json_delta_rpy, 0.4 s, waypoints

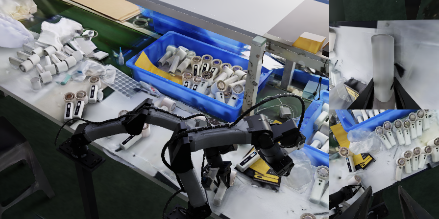R 220 -477 254, 45 -20 -87, -41 -91 0, 57. L 213 -280 28, -8 -48 -87, -15 87 -47, 37. Camera -778 -762 1313, 61 47 -64, 61 -79 0

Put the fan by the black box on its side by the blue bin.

{"right": {"position": {"x": -0.1, "y": 0.8, "z": -0.6}, "rotation": {"roll": -0.4, "pitch": -0.1, "yaw": -0.4}, "grip": 0.62}, "left": {"position": {"x": 17.6, "y": 26.3, "z": 80.0}, "rotation": {"roll": -1.6, "pitch": -0.3, "yaw": 22.2}, "grip": 0.26}}
